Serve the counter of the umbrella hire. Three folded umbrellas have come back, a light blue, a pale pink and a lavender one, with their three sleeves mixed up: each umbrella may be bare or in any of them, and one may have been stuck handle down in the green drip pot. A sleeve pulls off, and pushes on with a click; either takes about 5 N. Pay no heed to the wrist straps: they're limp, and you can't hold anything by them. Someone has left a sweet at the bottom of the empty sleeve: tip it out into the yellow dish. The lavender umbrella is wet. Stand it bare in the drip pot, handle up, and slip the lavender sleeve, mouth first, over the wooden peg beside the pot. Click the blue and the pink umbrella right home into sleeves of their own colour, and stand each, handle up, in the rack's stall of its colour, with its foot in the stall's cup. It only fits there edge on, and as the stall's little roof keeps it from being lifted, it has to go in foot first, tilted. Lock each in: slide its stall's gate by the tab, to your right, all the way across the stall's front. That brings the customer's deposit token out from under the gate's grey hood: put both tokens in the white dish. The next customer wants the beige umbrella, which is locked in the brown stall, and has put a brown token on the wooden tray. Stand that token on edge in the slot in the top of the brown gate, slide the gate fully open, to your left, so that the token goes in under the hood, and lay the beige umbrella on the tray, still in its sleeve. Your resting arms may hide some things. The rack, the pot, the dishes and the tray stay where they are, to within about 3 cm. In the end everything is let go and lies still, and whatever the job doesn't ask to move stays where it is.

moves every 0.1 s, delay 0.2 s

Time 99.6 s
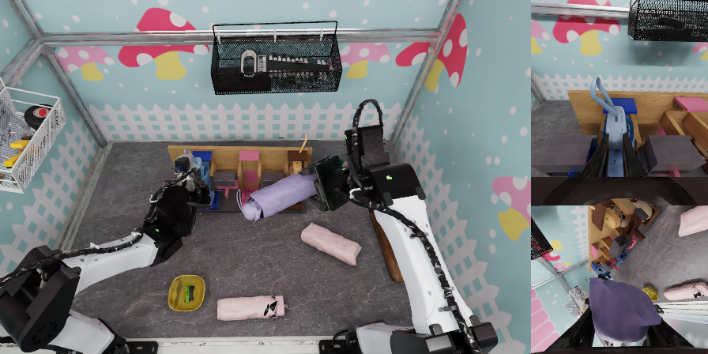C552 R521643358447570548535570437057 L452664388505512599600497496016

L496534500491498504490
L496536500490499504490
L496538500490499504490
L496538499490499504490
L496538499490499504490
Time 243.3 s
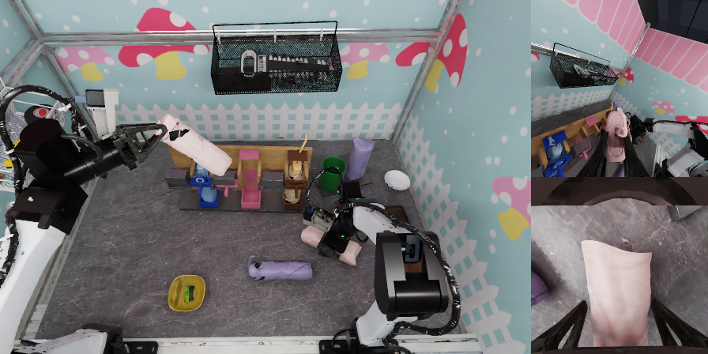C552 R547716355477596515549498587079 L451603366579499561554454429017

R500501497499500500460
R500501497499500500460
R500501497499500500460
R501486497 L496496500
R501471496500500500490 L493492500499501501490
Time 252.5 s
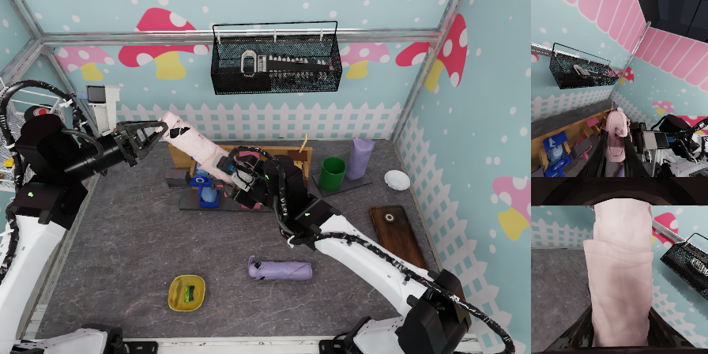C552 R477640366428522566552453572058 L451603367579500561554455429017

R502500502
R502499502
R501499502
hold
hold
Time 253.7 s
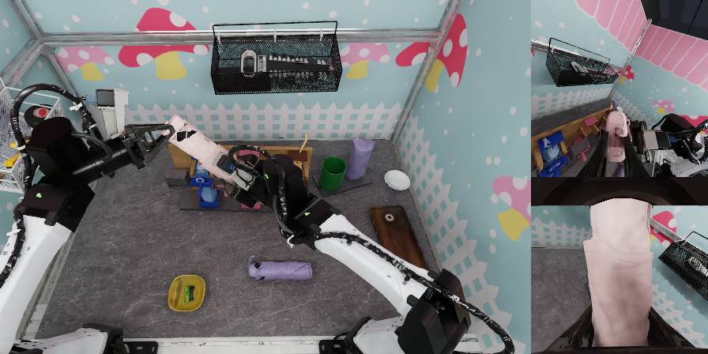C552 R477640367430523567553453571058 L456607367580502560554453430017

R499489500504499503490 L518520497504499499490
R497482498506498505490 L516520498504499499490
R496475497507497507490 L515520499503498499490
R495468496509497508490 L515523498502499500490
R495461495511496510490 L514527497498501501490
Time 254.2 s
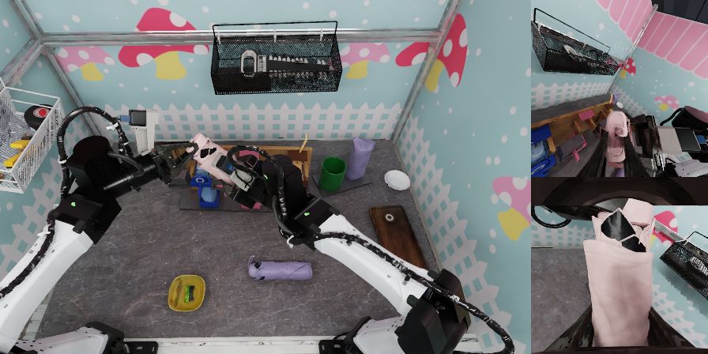C552 R477640367429523567552453571058 L464618367580503560554453431017

R492457493512494511490 L513531497495502503490
R490453490513492512490 L513536496492504504490
R488451488514492513490 L512538496491504504490
R489453489513492512490 L511540496490505505490
R489453488513492512490 L512543496489505505490
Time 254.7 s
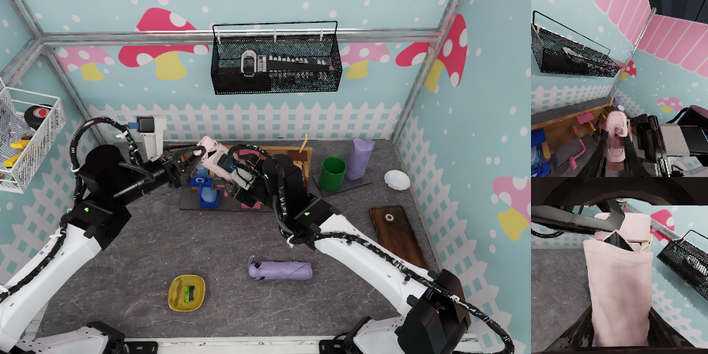C552 R478640368431523569554453570058 L467620367578500562555454430017

R488453488513491512490 L513546495487506506490
R488453488513491512490 L513548495487506506490
R488453487513491512490 L513551495485506507490
R488452487513491512490 L514553494484507507490
R488452487513491513490 L514555494484507507490
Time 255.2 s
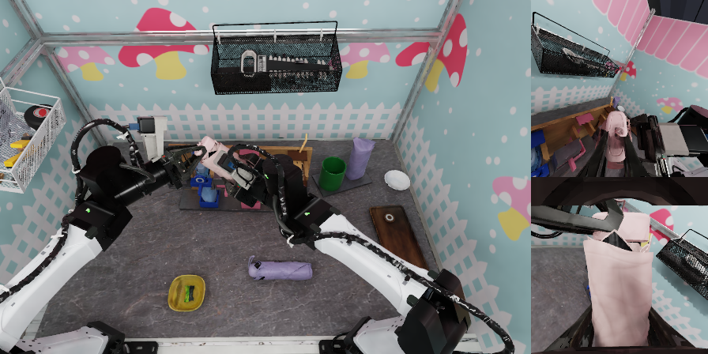C552 R478640368432523570555453569058 L467620367578499562555455430017

R488452487513491513490 L514555494484507507490
R487451488514491513490 L514554494484507507490
R487450488514491513490 L513553494484507507490
R487450488514491513490 L513553494484507507490
R487450488514491513490 L513553494484507508490
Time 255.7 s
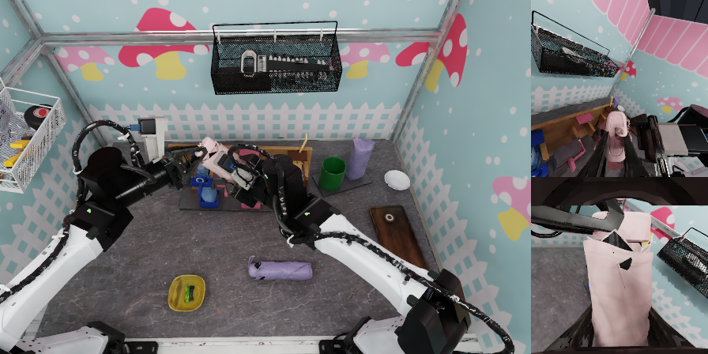C552 R479641368432524569555453569058 L468621367578499562555455430017

R487450488514491513490 L513553494484507507490
R487450487514491513490 L513553494484507507490
R487450488514491513490 L513553494484507507490
R490463491511493510490 L509539496487506506490
R492473493508494507490 L505529497491504504490
R493481495506495505490 L502520497493504503490
R493482495506495505490 L502520497493504503490
R495487496504496504490 L500513497495503503490
R496492497503497502490 L498508498496502502490
R498496497502497501490 L497504498498501501490
R499499498501498501490 L497501497
R500502499501499500490 L497498497500501500490
R500504499500499499490 L496496497
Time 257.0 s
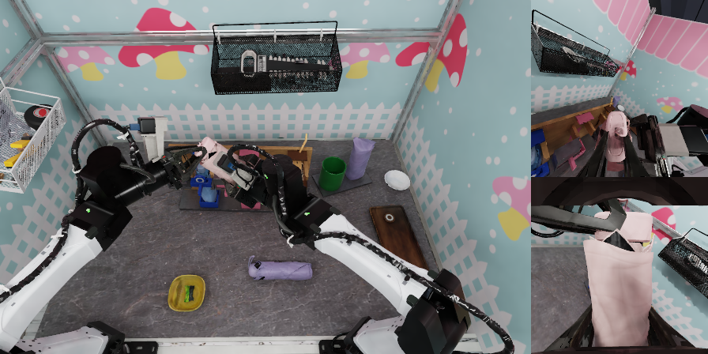C552 R478641368431524569554453570058 L467621367579500562555455430017

R501506500 L495493497502501500490
R502509501499500498490 L495491497503501499490
R503512501498501497490 L495489497504500499490
R504511502498501497490 L495489497504500499490
R504511502498501497490 L495489497504500499490
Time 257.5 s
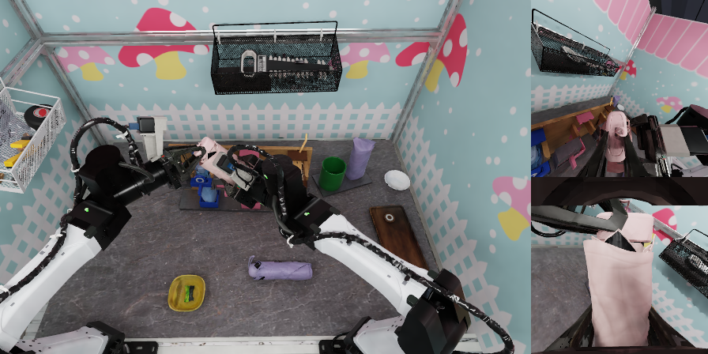C552 R478641367431524568553453571058 L467621367579500562555454430017

R504512502498501497490 L495489497504500499490
R504512502498501497490 L495489497504500499490
R504512502498501497490 L495489497504500499490
R504512502498501497490 L495489497504500499490
R504511502498501497490 L496489497504499499490
R505511502498502497490 L497490497504499499490
R504511502498502497490 L497490497503499499490
R504511502498502497490 L497490497503499499490
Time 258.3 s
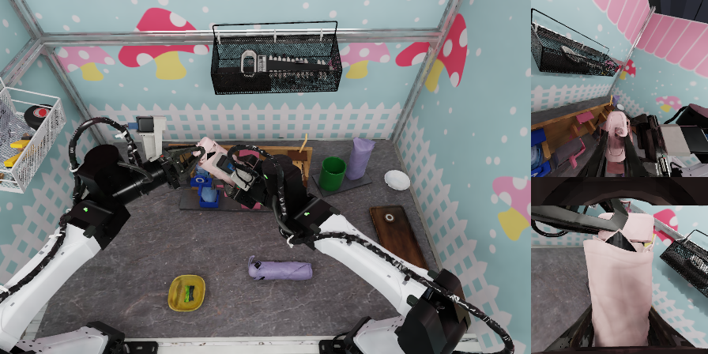C552 R477641367430524567553454571058 L467621367579500561554454429017

R504511502498501497490 L497490497503499499490
R504511502498501497490 L497490497503499499490
R504511502498501497490 L497490497503499499490
R504511502498502497490 L497490497503499498490
R504512502498502497490 L498491497503500498490
R504512502498502497490 L498492498503500498490
R505513502498502496490 L499492498503500499490
R505513502498502496490 L499493498503500499490
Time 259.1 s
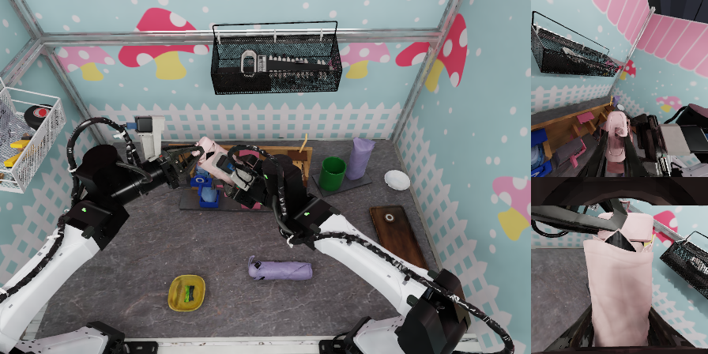C552 R477640367429523567553454571058 L466620367579500561555455430017

R505514502498502496490 L499493498503500499490
R505514502498502496490 L499493498
R505514502497502496490 L499493498
R505514502497502496490 L499493498
R505514502497502496490 L499493499
R504514501497502496490 L499494499
R504514501497502496490 L500494499
R504514501497502496534 L500494499
R505514502497502496534 L499494499
R505514502497502496528 L500494499
R502508501
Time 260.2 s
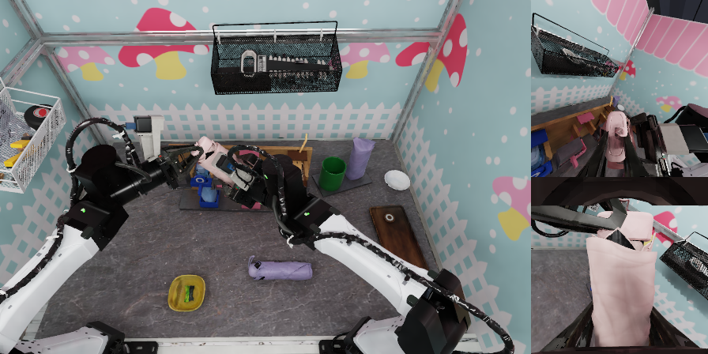C552 R477641367430524567552454571077 L466619366579499561555456429017

R501505501 L503508503
R500503501 L504513505496500501490
R510498491 L504514505495500501490
R520494481 L504514505495501501490
R528489473 L504514505495501501490
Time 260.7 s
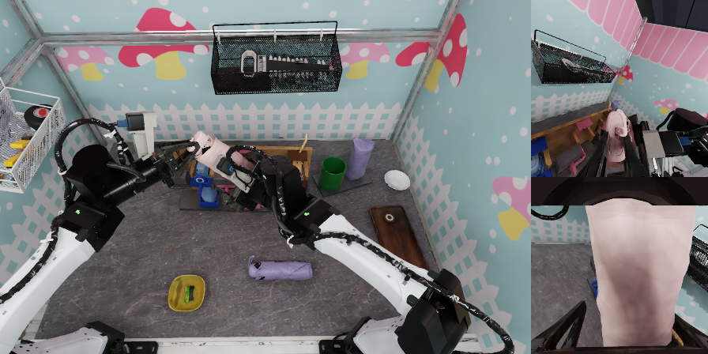C552 R478643366431528567552454572091 L465614365579495561554458427017

R530489466500498498500 L503513506496500501490
R528497464498497495500 L503513506496500501490
R524507467495497493500 L503513506496500501490
R522519466492495489500 L511514506493495502490
R521525464491494487500 L518515506491490503490
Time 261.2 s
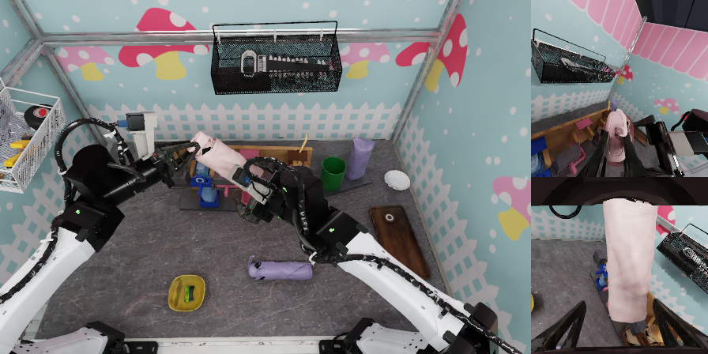C552 R488640356432529568551453572091 L465614365579495561554458427017

R519527464490494487500 L522516506489487504490
R520527463490494487500 L522522505487485506490
R520526461490493487500 L517530508486482509490
R520526461491493487500 L515536510485480511490
R522525460491492488500 L515544511486480513490
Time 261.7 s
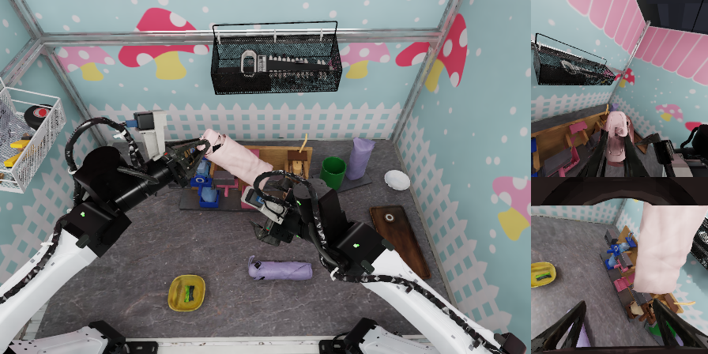C552 R498647345436546562542454578091 L472610362573495568560457433017

R524526460490492487500 L514549511486479515490
R524525461490493488500 L513551511487480517490
R524525460490492488500 L513551509489480518490
R524524459490492488500 L513550507491480518490
R524523460490492489500 L512549505492481518490
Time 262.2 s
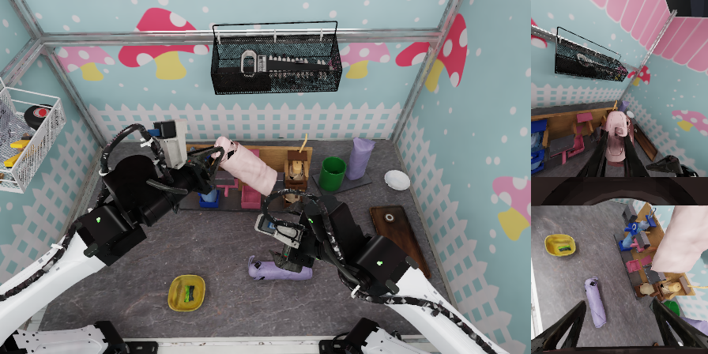C552 R507655331442562553531457585091 L478615361558507581575457450018

R525523460490492489500 L511550505493481519490
R527523460490492489500 L509550505495481520490
R526523460490492489500 L509549504496482520490
R517518470492493492500 L509554502498481522490
R508512481494495496500 L510558501500479525490
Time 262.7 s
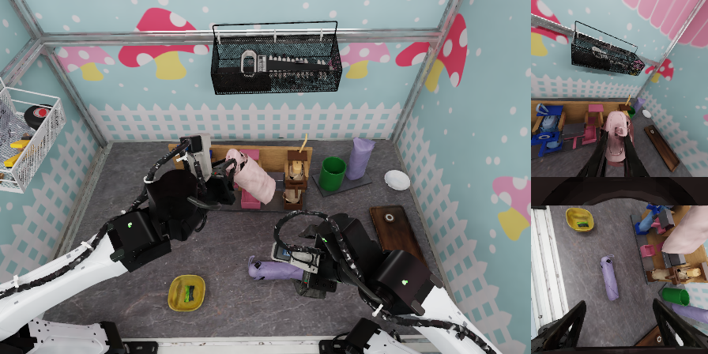C552 R518661318448574543520462590091 L483624361540517590588466467017

R502508490496497498500 L509562502502478526490
R499505493498497500500 L507562504502479526490
R498503495498497501500 L502554504502483522490
R498502496499497501500 L498546509501487518490
R497501496 L497539512500491514490
